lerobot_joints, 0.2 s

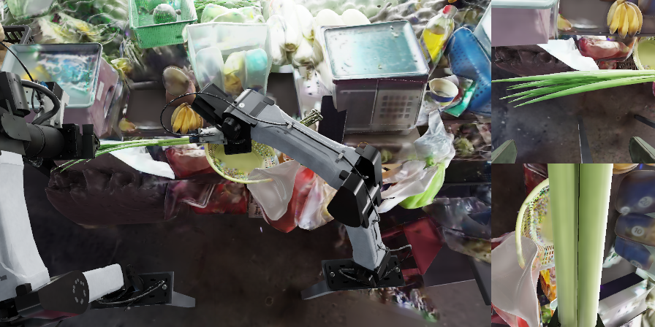R joints 50 119 119 -71 21 -45, 345 8 98, 46 0 -89, 89 4 46, 18. L joints 14 76 98 -85 5 12, 268 358 220, 48 2 -88, 1 -100 -1, 92. Camera -83 10 751, 47 -3 -88, -7 -100 -1
{"right_j1.pos": 50.2, "right_j2.pos": 118.7, "right_j3.pos": 118.6, "right_j4.pos": -71.4, "right_j5.pos": 20.9, "right_j6.pos": -45.4, "right_grip.pos": 20, "left_j1.pos": 13.6, "left_j2.pos": 75.9, "left_j3.pos": 98.3, "left_j4.pos": -84.5, "left_j5.pos": 5.4, "left_j6.pos": 11.9, "left_grip.pos": 100}

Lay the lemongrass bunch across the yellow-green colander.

{"right_j1.pos": 49.9, "right_j2.pos": 123.0, "right_j3.pos": 109.0, "right_j4.pos": -59.1, "right_j5.pos": 20.5, "right_j6.pos": -43.2, "right_grip.pos": 0, "left_j1.pos": 13.6, "left_j2.pos": 75.9, "left_j3.pos": 98.3, "left_j4.pos": -84.5, "left_j5.pos": 5.4, "left_j6.pos": 11.9, "left_grip.pos": 100}
